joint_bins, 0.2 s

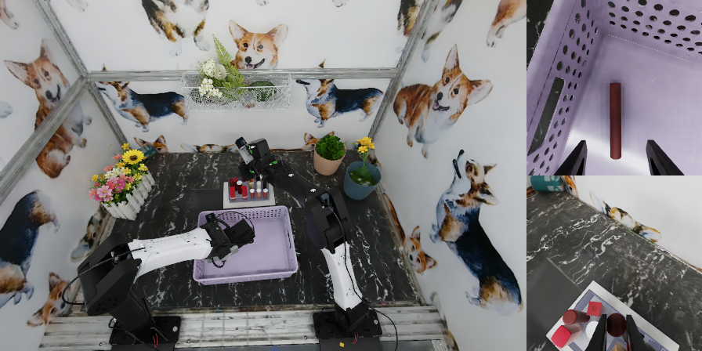R joints 27 126 106 -17 -9 -7, 531 17 155, 60 51 -61, 65 -76 1, 17. L joints -56 96 60 -47 -29 -76, 236 98 70, 45 18 -87, 38 -93 0, 53. Camera -129 -44 889, 64 -2 -77, -3 -100 0

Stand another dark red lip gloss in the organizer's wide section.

128 129 126 131 128 128 6 128 128 128 128 128 128 148
